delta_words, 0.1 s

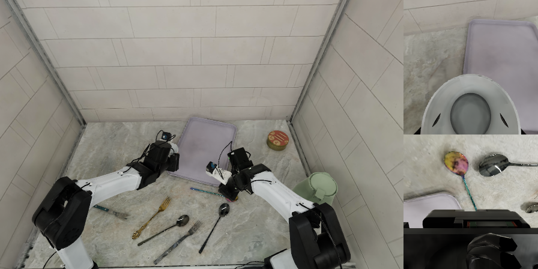R 77 797 402, -40 88 25, -53 0 -85, 20. L -136 765 539, 17 60 78, 97 1 -22, 63. Camera 889, 0 76 65, 100 0 0

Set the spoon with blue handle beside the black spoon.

R left 15 down 16 away 14 ccw 17 tipleft 1 open 14 L tipaway 0 close 11
